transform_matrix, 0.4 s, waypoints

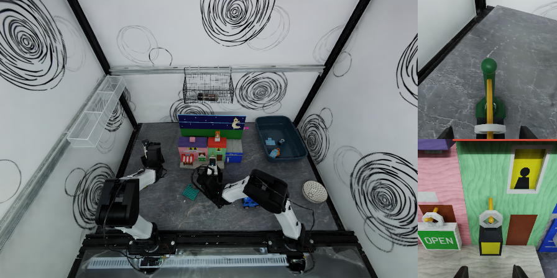R 355 32 78, 97 -4 -25, -4 -100 0, 37. L 404 370 111, 74 43 -52, 48 -87 -2, 53. Camera -128 55 890, 64 0 -77, -1 -100 0
right matrix: 0.253 -0.039 0.967 0.355 -0.005 -0.999 -0.039 0.032 0.967 0.005 -0.253 0.078; gripper: 0.037
left matrix: 0.464 0.485 0.741 0.404 0.233 -0.874 0.426 0.370 0.855 -0.025 -0.519 0.111; gripper: 0.053

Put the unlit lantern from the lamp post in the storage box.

left matrix: 0.436 0.484 0.759 0.412 0.237 -0.875 0.422 0.371 0.868 -0.004 -0.496 0.120; gripper: 0.055
